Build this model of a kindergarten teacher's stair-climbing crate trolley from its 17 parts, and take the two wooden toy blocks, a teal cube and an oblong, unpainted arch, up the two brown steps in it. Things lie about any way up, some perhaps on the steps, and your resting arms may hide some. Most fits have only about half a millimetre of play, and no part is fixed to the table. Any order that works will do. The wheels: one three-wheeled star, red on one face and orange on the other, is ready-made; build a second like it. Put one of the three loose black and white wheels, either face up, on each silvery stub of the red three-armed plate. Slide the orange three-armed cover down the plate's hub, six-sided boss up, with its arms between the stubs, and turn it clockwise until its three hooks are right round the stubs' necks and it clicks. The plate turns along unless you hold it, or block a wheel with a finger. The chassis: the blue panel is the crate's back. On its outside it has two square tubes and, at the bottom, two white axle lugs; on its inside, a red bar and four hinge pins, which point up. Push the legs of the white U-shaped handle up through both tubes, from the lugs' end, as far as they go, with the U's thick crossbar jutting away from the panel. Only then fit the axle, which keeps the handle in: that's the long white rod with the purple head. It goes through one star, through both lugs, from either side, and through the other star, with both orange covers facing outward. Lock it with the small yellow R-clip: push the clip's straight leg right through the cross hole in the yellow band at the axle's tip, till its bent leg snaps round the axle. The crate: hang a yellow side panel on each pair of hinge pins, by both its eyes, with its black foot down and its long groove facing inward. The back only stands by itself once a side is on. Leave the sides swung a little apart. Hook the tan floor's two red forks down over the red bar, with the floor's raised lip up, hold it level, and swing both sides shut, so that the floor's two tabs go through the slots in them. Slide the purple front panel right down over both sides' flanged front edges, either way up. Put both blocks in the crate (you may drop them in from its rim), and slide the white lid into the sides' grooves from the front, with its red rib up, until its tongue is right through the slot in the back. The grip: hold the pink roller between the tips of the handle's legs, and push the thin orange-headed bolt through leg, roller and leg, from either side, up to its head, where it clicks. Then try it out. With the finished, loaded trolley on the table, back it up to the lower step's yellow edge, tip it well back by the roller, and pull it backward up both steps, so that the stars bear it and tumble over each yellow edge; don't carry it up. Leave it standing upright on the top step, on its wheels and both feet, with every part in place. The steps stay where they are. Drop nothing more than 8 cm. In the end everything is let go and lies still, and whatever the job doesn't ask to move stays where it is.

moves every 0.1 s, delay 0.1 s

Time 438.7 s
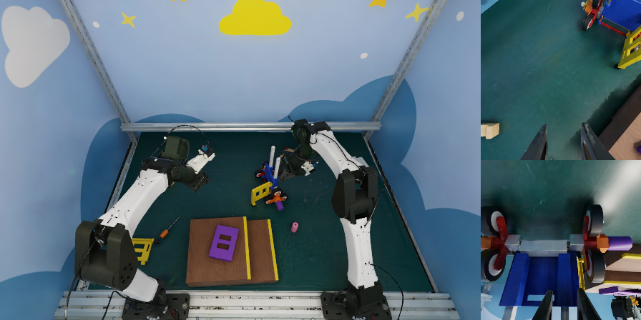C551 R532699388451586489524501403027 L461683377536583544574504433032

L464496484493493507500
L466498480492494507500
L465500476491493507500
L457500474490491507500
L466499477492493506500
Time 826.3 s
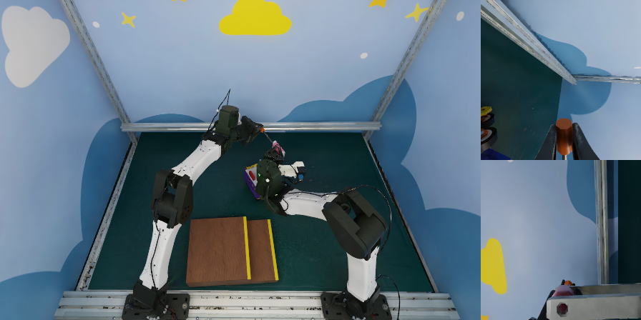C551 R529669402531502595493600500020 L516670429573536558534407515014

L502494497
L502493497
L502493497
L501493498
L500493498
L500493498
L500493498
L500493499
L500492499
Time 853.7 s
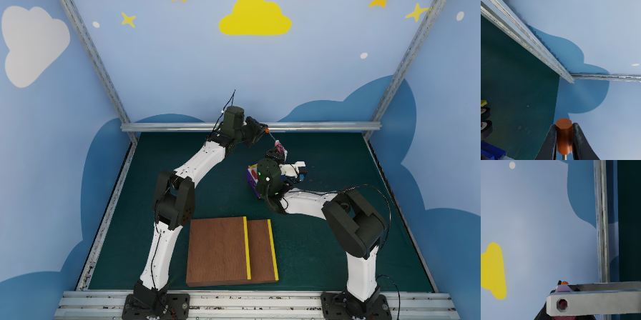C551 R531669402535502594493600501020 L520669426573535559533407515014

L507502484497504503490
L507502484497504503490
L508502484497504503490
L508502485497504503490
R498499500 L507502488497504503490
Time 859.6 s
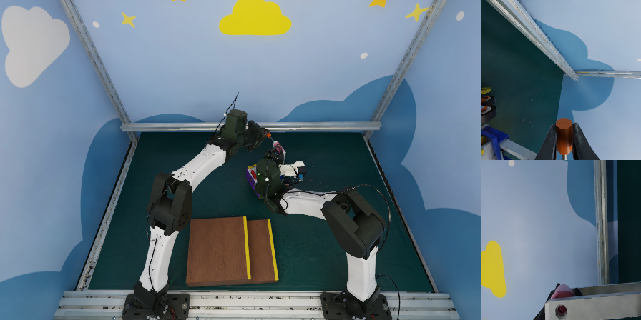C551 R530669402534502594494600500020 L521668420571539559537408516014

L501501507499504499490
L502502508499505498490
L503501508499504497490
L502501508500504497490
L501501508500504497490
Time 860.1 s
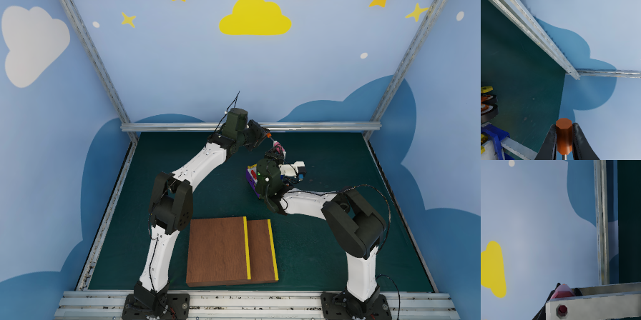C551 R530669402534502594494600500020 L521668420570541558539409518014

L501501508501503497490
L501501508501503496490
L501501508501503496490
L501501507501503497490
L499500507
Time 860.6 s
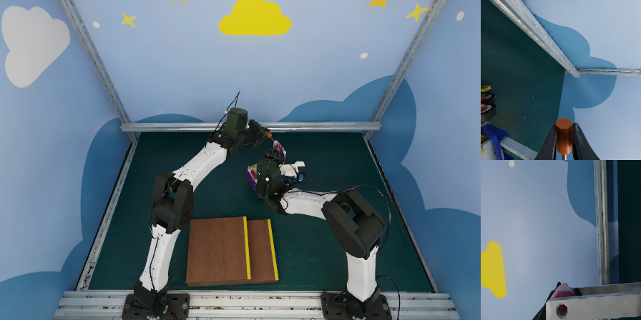C551 R531669402534502594494600500020 L522669420572541556538409517014

L497500506
R498500499 L496500505
R498500499 L497500504
R498500499 L497500503
R498500499 L497500503
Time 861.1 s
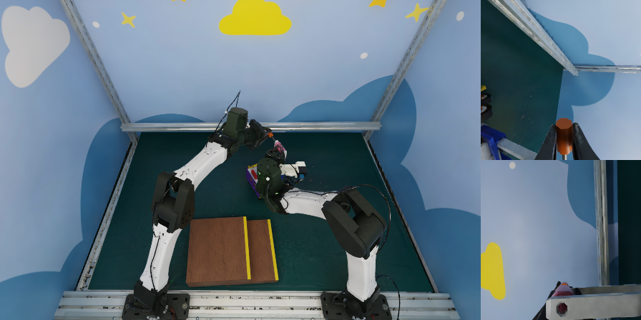C551 R531669402535502594494600500020 L523669420574539554537408516014

R498500499 L497500503
R498500499 L497500503
R498500499 L497500503
L497500503
L497500503
L497500503
L497500503
L497500503
R499500500500500501514 L497500503
R499500500500500501510 L498500503
R499500500499500501508 L498500502
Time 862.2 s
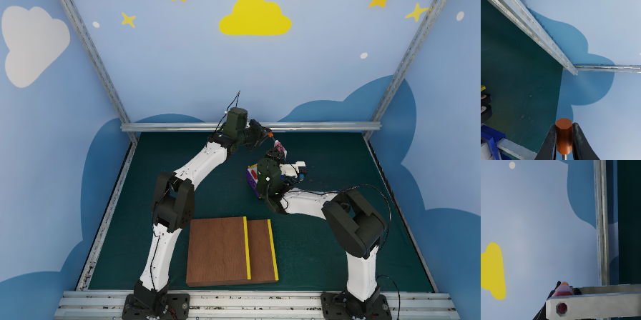C551 R531669402535502594493600501025 L523669421575539554537408516014

L499499502
R501501500498501498500
R501501500498501497500
R501502500498501497500
R501502500498500497500
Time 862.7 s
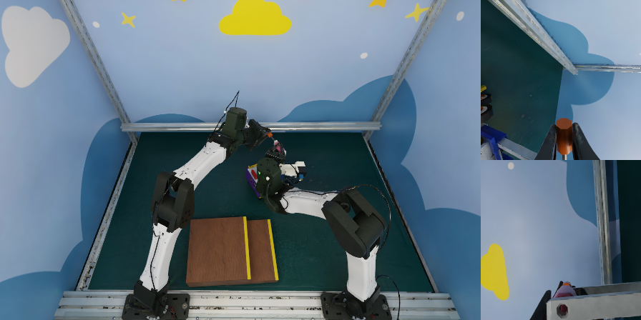C551 R531669403534502594491600501029 L522669421575539554536408516014

hold
hold
hold
hold
hold
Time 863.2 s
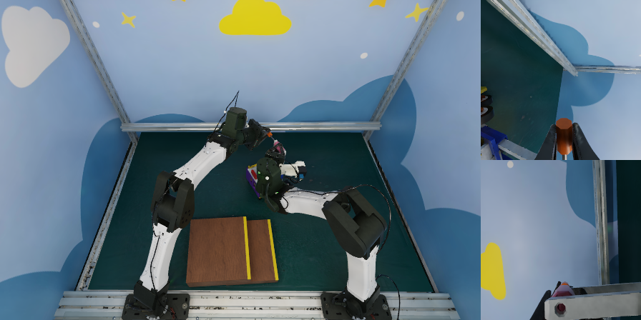C551 R531669403534503594493600500029 L522669421574539554537408516014

L501500498499499500490
L502501496
L502501495
L501501494
L502501493
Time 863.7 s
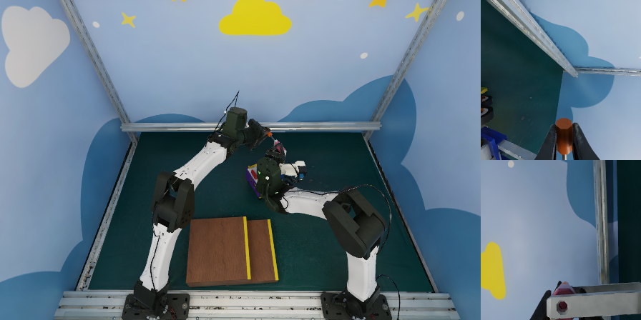C551 R531669403534503594493600500029 L522669421573539556536408517014

L502501491
L502501490
L502501488
L502501487
L503502486
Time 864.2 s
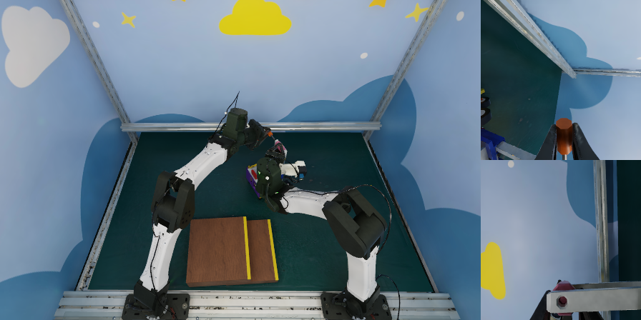C551 R531669403534503594493600500029 L523669422573538557535408516014

L504502485498502501490
L504502485497502501490
L504502485497502501490
L504502486497502502490
L504502486497503502490
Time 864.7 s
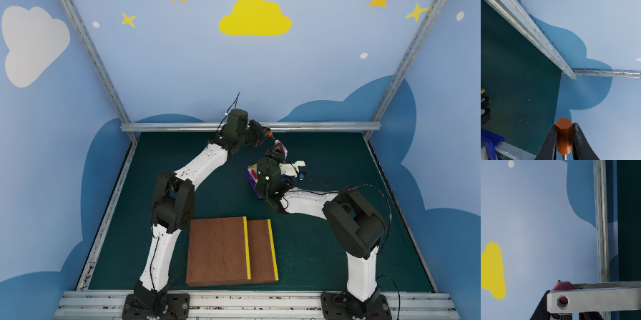C551 R531669403534503594493600500029 L523669421572538558535408516014

L504502486497503501490
L504502486497503501490
L503502487497503501490
L504502489498503501490
L504502491498503501490
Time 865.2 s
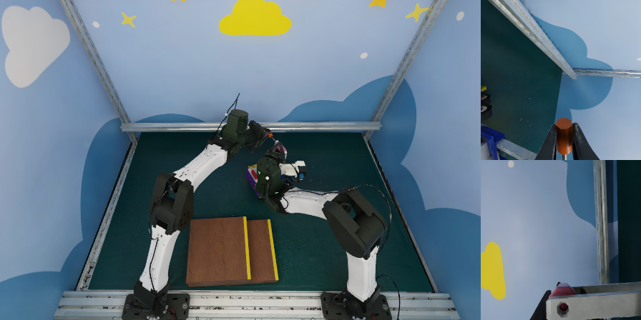C551 R531669403534503594493600500029 L522669420572538558535408517014

L504502492498503501490
L503502494
L502502497
L501502499
L501502499
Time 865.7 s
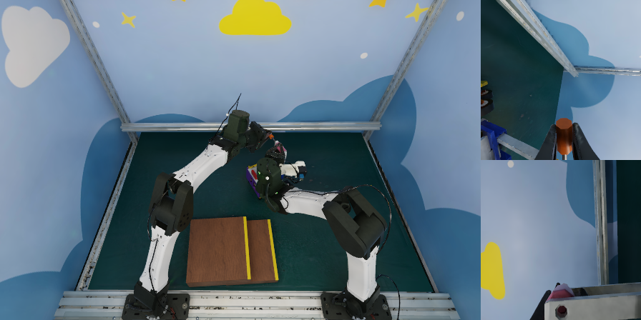C551 R531669402534503594493600500029 L523669418572540557536409518014

L501502499
L500502499
hold
hold
hold
hold
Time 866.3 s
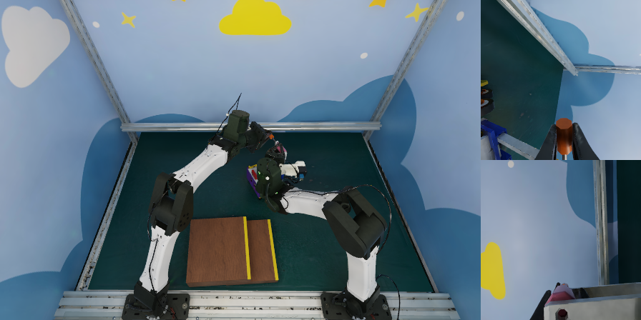C551 R531669402534503594493600500029 L523669418573539556536408517014

hold
L500501500
L501500499501501501490
L501499499
L502499498502502502490
L502500497
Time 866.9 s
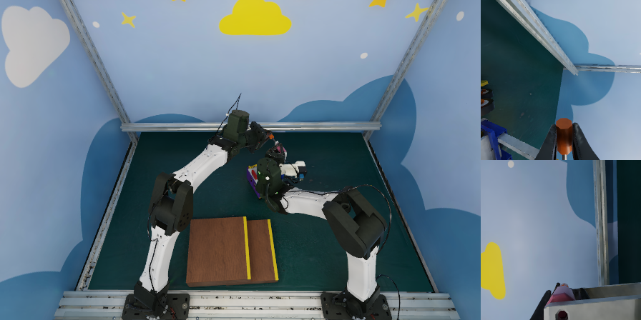C551 R531669402534503594493600500029 L523668418573539555537409516014

L503500496
L503500494
L504500493
L505501491
L506501490
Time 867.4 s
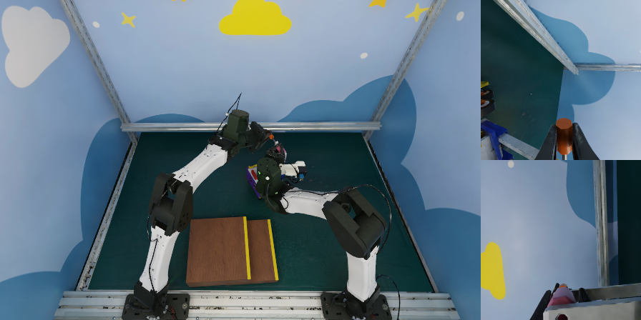C551 R531669402534503594493600500029 L523668417573540555538409515014

L507501490
L508502490
L508502491
L508502490
L509502489
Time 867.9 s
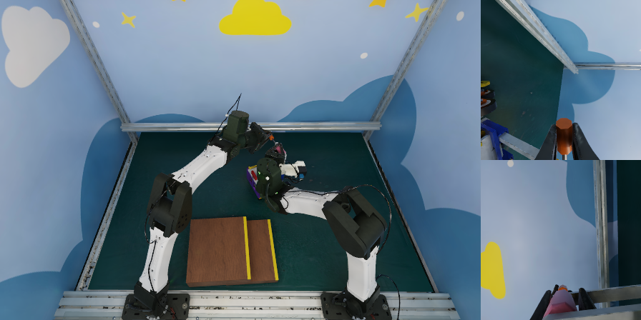C551 R531669402534503594493600500029 L523668416573539556538409515014

L509502489
L510502488
L511502487
L511502487
L511503488
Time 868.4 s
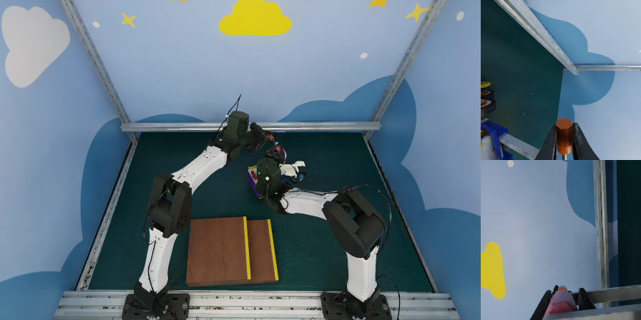C551 R531669402534503594493600500029 L523668416573539557538409514014

L511502488
L511503488
L511503488
L510502489
L500500500
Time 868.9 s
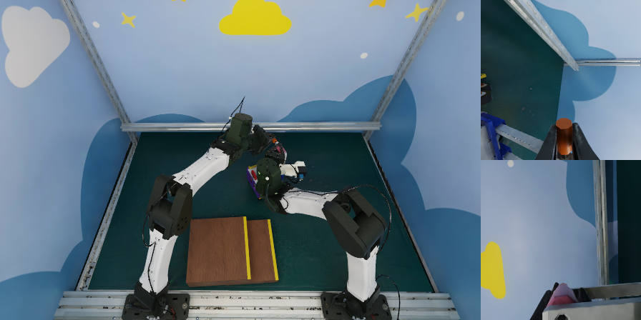C551 R531669402534503594493600500029 L527668412574540554539409514014

L492500508500497499490
L491500509500496499490
L492500509500496499490
L493499508501497499490
L495499506
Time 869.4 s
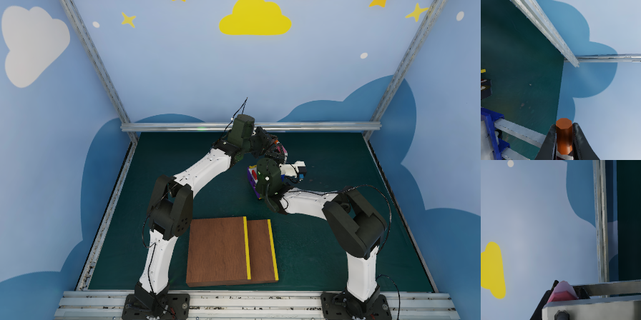C551 R531669402534503594493600500029 L528669411575540553539409514014

L496499505
L496499505
L496499505
L497499504
L499500502500499500490
L501501499
L501501499500500500522
L501501500500500500522
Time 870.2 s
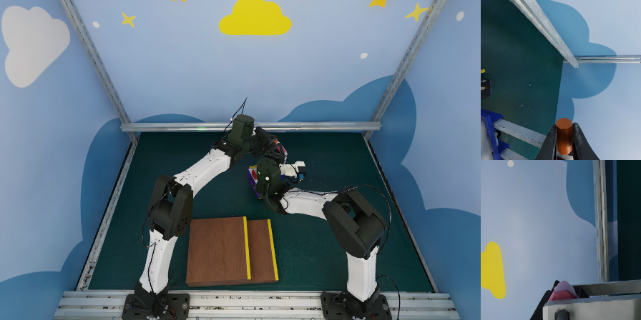C551 R531669402534503594493600500029 L528669411575540553538409515017

L501500500500500500518
L502492502
L502491502
L502491502
L499490501
L495489500
L492487497
L490486495
L491485495
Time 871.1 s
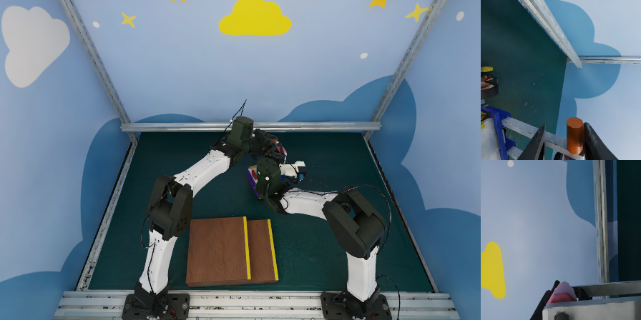C551 R531669402534503594493600500029 L526671410574542552539410518035

L492484495
L492484494
L491483493
L490483493
L491483493
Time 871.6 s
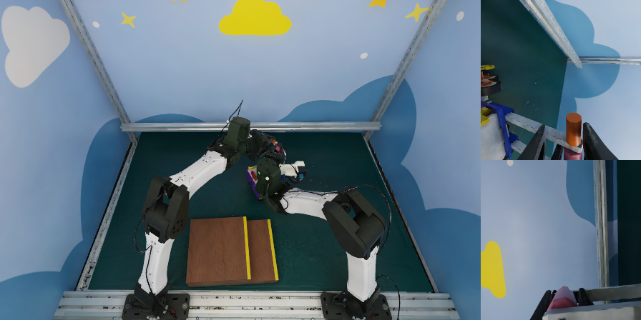C551 R531669402533503594493600500029 L523670408574542553539410518035

L494484494503501499500
L498483495503502499500
L500480496504502498500
L501477497505502497500
L502476498506502497500
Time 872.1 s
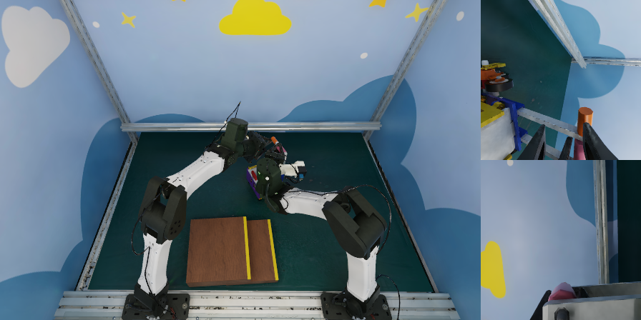C551 R531669402533503594493600500029 L521672408573545552540411521035

L502475498506502497500
L502477498506502497500
L502480499505501497500
L502486500504501498500
L502493502503501498500
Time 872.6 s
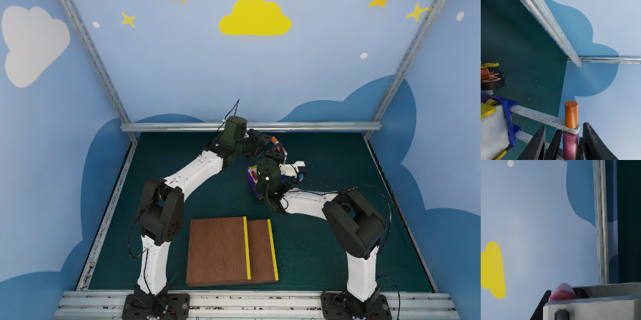C551 R531669402534503594493600500029 L521667407574542553539410518035

L502497502
L502498502
L501500502
L500501502
L500502501
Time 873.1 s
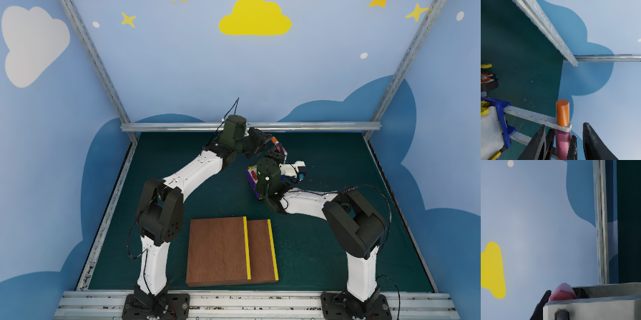C551 R531669402534503594493600500029 L522666407575540553538409515035

L500503501
L500503501
L500503501
L500503501
L500503501
R500500500500500500504 L500503501
L500503501
L500503501
L500503501
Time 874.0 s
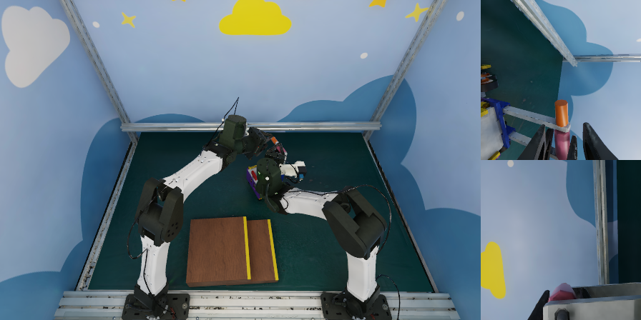C551 R531669402534503594493600500032 L522665407575539553537408515035

L500503501
L500503501
L500503501
L500503501
R498500495 L500503500
R495501491 L500503500
R493500484 L500503500
R492500479 L500502500
R489498473500498501500 L500501500
R489495471 L501500499
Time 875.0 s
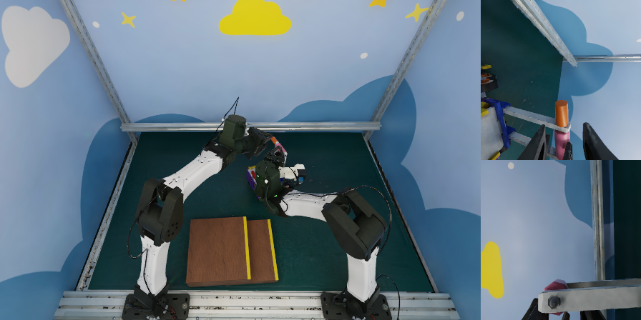C551 R530671398534503594495600499032 L522665407575539553537408515035

R493495478 L488494495
R496497487 L476488490500499500500
R498499494 L463483490500497500500
R498501495 L455475489500495500500
R497501496 L458467490502495500500
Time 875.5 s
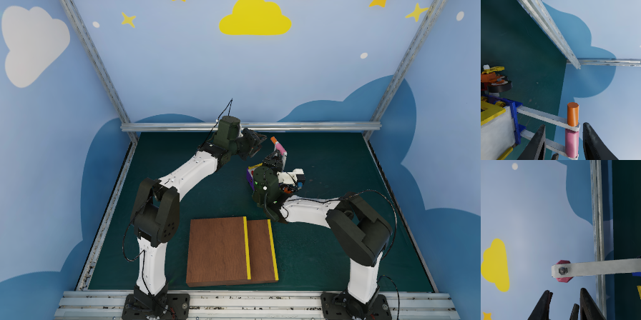C551 R528669394534503594493600500032 L513666408573541555537409518035

R497501496 L459468491502495500500
R497500496 L460477492500494501500
R497500497 L458485495498493502500
R499499498 L469492493497495502500
R496498494499499498500 L468492493497495502500
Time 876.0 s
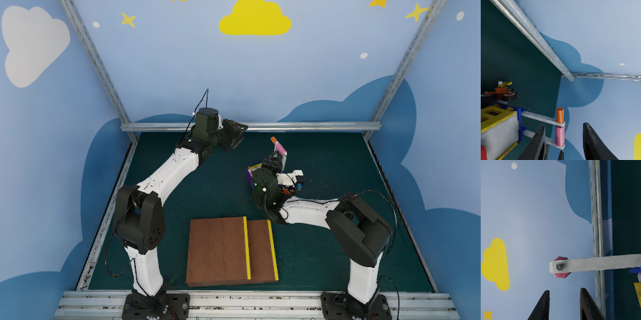C551 R527669393534503594493600500032 L497656411567538564534408519035

R492497490498499496500 L465490493497494502500
R488497486496498494500 L458487494497493502500
R491499489496498493500 L467488493498494502500
R493499497495498490500 L467488491499494502500
R494498503493498487500 L467487490499494502500
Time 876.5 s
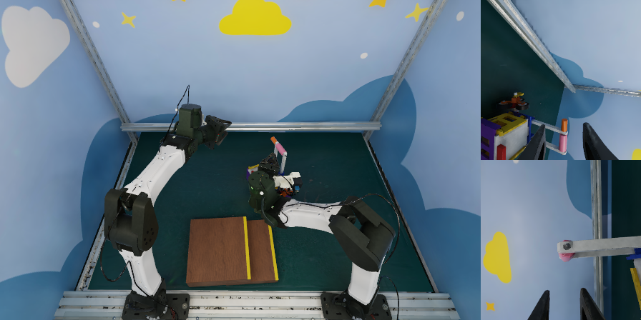C551 R524667389531503595495600498032 L484655413561541568534409524035

R491497506492496485500 L459487490499492502500
R490494506494496488500 L466490490499493501500
R489490510494495488500 L465493489498493501500
R489489513493494486500 L466496488497493502500
R488487516492493485500 L459497487497491502500
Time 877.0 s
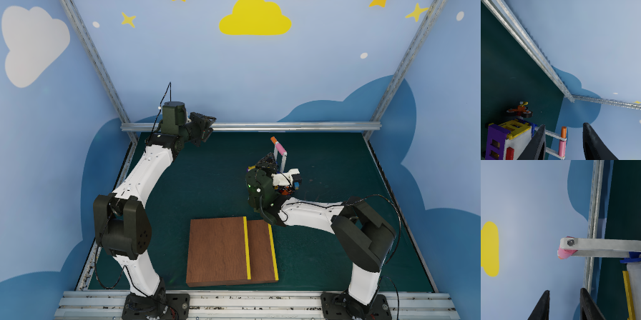C551 R522667390529507595509599490032 L470652414553541574532409528035

R490491514494494487500 L467496487498493502500
R493493515493494487500 L466496485498493502500
R494494518492493485500 L466496485498492502500
R493491521491492484500 L458498484497491502500
R494493517493494487500 L467498485497492501500
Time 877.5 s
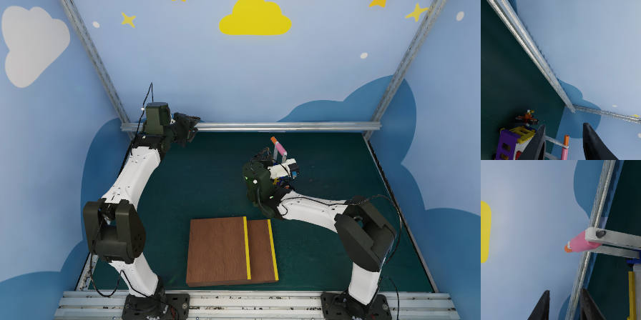C551 R519664393524510596522596484032 L456651414545542579529410532035

R494496517492493487500 L468499484498492502500
R494498517491492485500 L468501482497492502500
R494496521491492484500 L461502480497490502500
R495495523490491482500 L454501479498489502500
R495497523488490480500 L455502478498488502500
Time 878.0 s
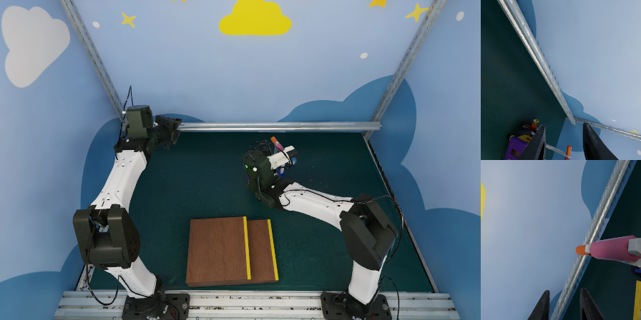C551 R518660398519515597536591479032 L440651412535544583526411537035

R495503520489490482500 L467502480498491502500
R496506521487489480500 L483500484498495501500
R496509522486487478500 L495500488
R497507523485486477500 L501500489
R499506522484485476500 L501500489
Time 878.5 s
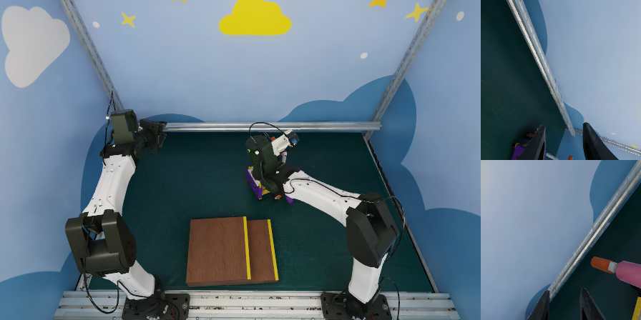C551 R518655404512524596557578473032 L430652409528544585523411539035

R500509519483484476500 L501500489
R500511517483483476500 L501500489
R502513514482482477500 L501500490
R503513512482481477500 L501500493
R505513509482480478500 L500501497
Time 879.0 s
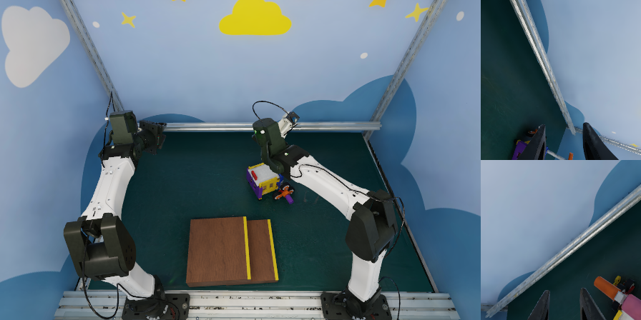C551 R521653409503539592578556473032 L430651406528545585523411540035

R506513507483480479500 L500503500
R507514504483479480500 L500503501
R508514502483479481500 L500502501
R509514499482478482505
R510513497482477484505 L501502501
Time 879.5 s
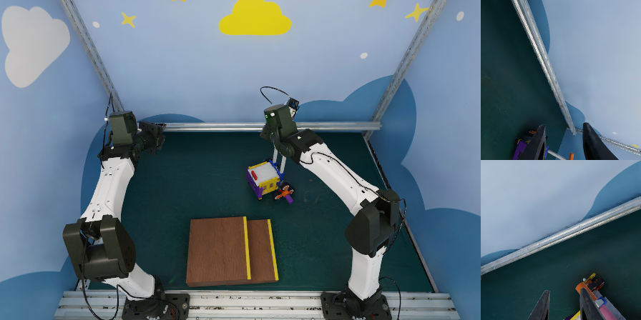C551 R525652409495555583593534483034 L430651406527546585523412541035

R511513493483476485500 L501502501
R511514489483475486500
R511514486483475488500
R510512484483474489500
R511512481483473491500
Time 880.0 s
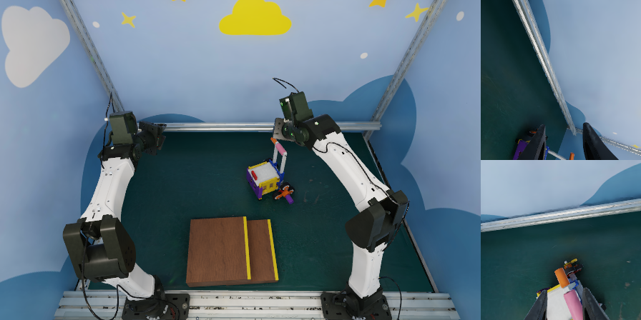C551 R532651405485570570598518503036 L430651406527546585523412541035

R511513479483472493500
R509516476483472495500
R506517477484473497500
R501516483487478498500
R495519490490483500500
